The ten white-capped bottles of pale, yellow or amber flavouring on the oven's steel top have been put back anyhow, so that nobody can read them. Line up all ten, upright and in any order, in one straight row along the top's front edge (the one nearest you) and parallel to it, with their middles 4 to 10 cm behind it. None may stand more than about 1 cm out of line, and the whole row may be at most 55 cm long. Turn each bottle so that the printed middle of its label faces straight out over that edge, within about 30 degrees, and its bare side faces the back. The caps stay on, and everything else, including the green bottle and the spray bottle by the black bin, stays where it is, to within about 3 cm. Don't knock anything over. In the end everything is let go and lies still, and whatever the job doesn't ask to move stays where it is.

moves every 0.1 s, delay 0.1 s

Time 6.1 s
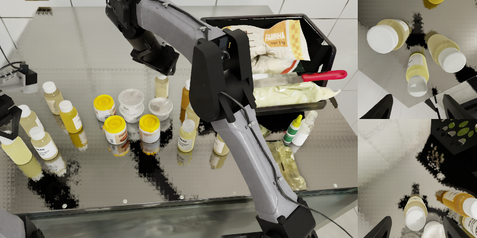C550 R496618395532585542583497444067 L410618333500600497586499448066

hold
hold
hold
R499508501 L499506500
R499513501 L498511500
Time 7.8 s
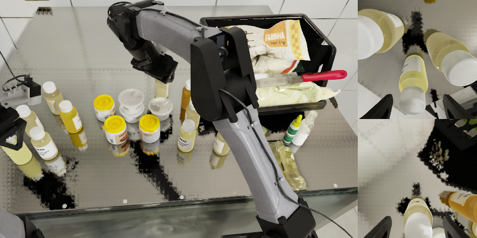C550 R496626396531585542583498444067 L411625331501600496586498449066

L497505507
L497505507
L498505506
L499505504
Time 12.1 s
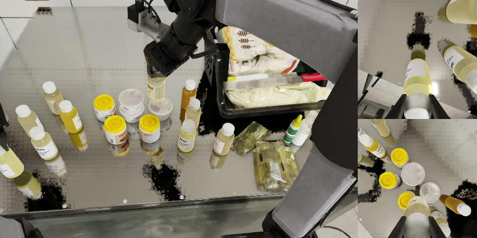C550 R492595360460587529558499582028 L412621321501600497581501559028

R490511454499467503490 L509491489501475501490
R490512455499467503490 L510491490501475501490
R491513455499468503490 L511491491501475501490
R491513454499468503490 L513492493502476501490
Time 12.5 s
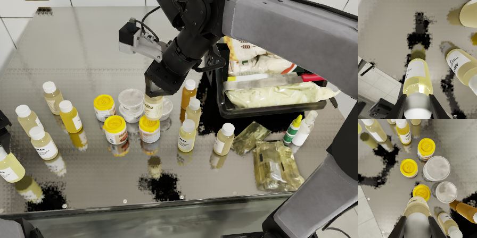C550 R490598348454587516532500595028 L413621319502600497566501575028

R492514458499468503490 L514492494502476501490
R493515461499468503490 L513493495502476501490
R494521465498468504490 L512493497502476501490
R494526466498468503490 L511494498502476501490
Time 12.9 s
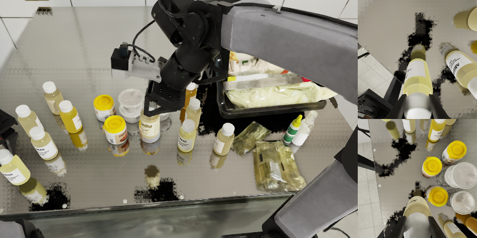C550 R489602338451587503504499600028 L417622317502600497549502587028

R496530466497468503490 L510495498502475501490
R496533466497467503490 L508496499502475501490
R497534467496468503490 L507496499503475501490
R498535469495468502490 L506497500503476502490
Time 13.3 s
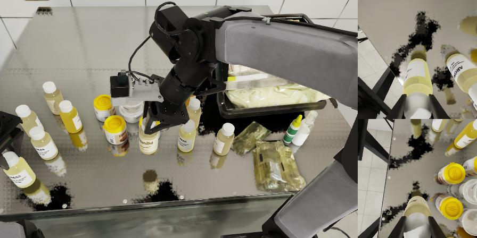C550 R489608330452587490476498597028 L419623316502600496530504595028

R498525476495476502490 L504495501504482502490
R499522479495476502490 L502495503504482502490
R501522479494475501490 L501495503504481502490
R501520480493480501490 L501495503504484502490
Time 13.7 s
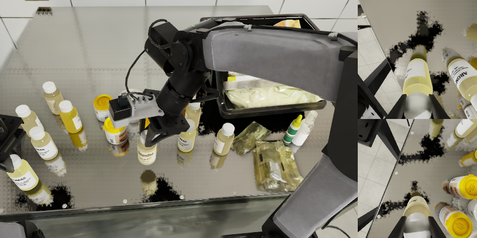C550 R488614326455587481454496589028 L421624316502600495513504599028

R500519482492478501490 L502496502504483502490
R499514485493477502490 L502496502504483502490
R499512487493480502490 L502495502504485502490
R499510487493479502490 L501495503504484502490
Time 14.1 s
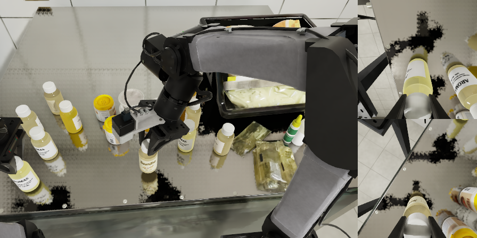C550 R489620325461588471437498578028 L421625315503600495498505600028

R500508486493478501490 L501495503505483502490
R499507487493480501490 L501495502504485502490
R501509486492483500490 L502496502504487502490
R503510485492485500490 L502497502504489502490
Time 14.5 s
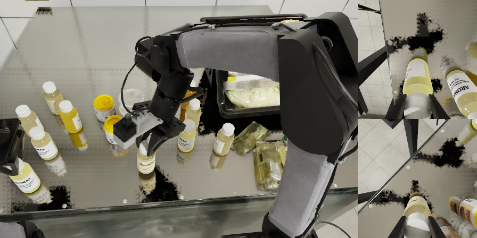C550 R488622325466588466425497566028 L421626315502600495486505599028

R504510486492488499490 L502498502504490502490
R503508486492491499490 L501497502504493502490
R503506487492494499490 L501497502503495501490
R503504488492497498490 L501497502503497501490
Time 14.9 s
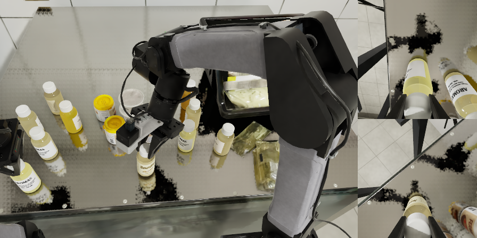C550 R488623324469587462418496557028 L421626315502600497478503597028

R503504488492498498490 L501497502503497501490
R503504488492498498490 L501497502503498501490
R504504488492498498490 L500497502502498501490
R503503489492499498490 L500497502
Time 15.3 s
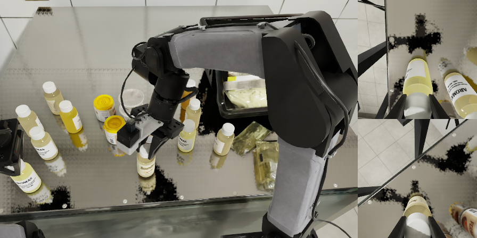C550 R488624324471587460417497555028 L422626315501600498476502597028

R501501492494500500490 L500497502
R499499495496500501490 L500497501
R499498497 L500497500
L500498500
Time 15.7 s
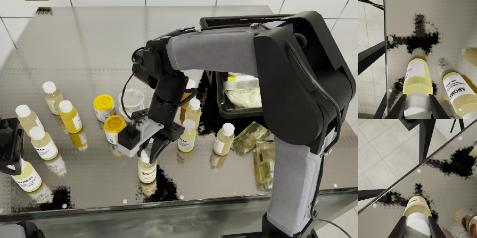C550 R489625321472585455416501555028 L422626315501600499475501597028

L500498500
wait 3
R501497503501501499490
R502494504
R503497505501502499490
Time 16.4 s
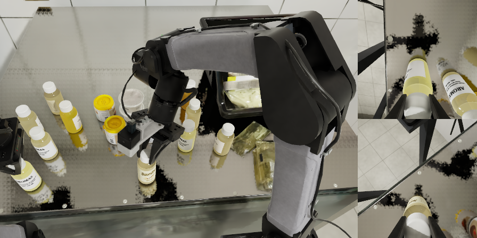C550 R489624321471584455416501555028 L422626315501600499475501597028

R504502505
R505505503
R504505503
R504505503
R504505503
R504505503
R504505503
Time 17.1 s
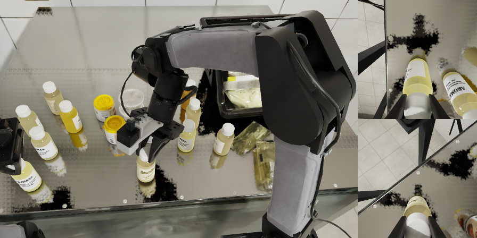C550 R488623321471584455416501555028 L422626315501600499475501597029

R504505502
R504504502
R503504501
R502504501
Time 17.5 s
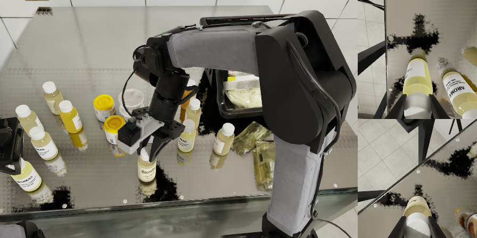C550 R489623322471584455417501555028 L422626315501600499475501597029

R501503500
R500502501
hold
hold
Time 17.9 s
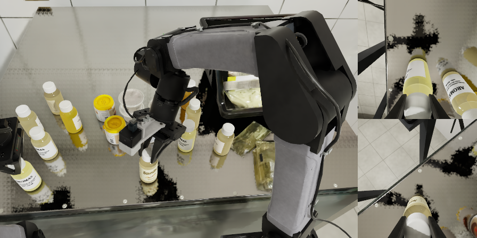C550 R490624322472585455417502555028 L422626315501600499475501597029

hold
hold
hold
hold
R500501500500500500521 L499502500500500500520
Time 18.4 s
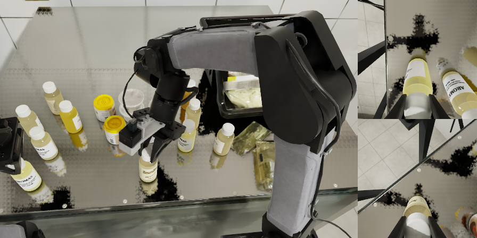C550 R489624322472585455417501555028 L422626315501600499475501597029

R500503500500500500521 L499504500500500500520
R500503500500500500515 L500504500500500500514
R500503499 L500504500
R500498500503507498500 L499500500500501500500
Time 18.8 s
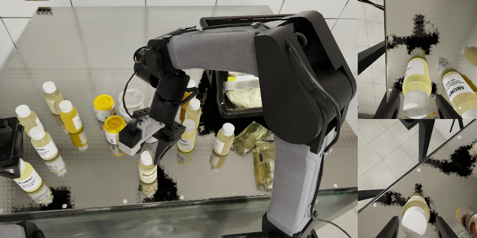C550 R489625322472585456417501555048 L422626315501600499475501597047

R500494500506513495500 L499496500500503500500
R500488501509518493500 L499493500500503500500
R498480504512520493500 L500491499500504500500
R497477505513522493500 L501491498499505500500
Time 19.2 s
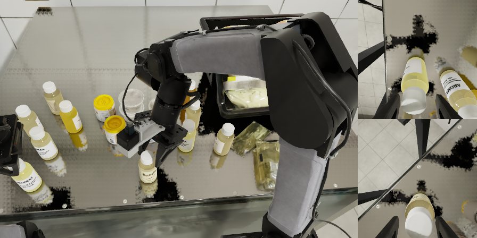C550 R490625322472588461424504564048 L421624316501600500476500597047

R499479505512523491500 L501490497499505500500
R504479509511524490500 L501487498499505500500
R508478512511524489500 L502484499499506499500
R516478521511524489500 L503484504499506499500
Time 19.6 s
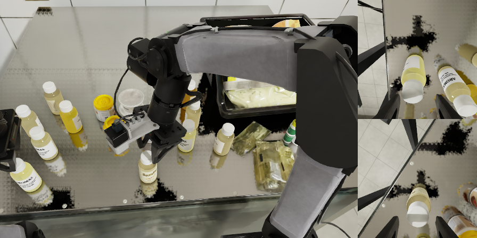C550 R490621323475594475438505579048 L421620317500600500479500598047

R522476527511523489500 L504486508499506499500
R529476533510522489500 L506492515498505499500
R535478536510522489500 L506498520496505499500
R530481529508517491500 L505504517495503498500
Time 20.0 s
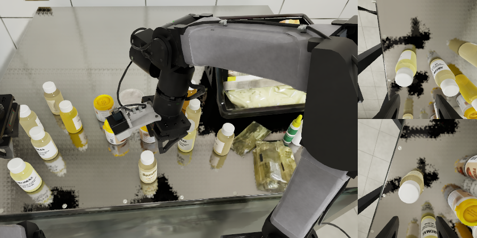C550 R495618328482597485454505589048 L422614320499600503484496599047

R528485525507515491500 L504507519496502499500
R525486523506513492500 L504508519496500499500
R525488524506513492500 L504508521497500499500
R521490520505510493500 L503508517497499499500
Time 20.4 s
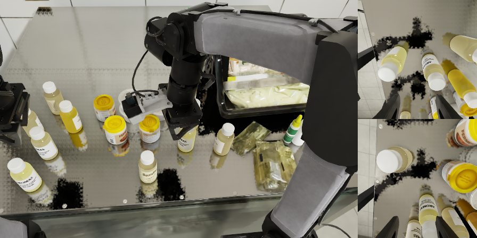C550 R504616337489599493471504596048 L424613329500600501490499599047

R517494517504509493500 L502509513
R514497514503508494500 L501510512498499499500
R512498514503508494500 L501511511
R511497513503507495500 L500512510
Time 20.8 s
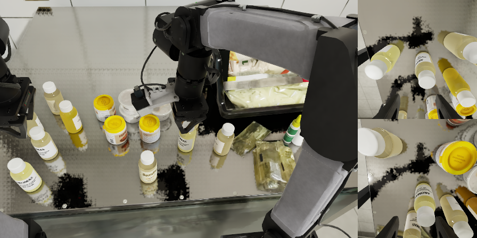C550 R509616341494600496480503598048 L424614333500600500490500600047

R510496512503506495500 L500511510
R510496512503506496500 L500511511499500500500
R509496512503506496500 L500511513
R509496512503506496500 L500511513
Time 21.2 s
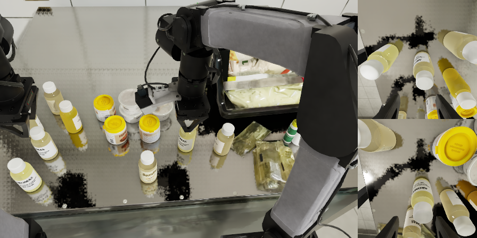C550 R511618343497600497485503599048 L425615334501600499491501600047

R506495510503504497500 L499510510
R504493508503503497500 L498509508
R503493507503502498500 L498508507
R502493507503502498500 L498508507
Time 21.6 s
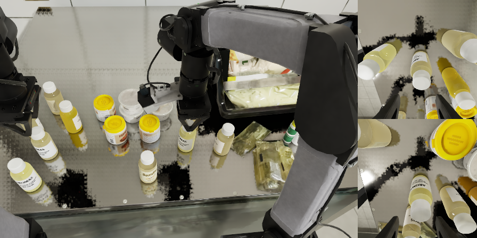C550 R512618344499600497488503599048 L425615335501600499492502600047

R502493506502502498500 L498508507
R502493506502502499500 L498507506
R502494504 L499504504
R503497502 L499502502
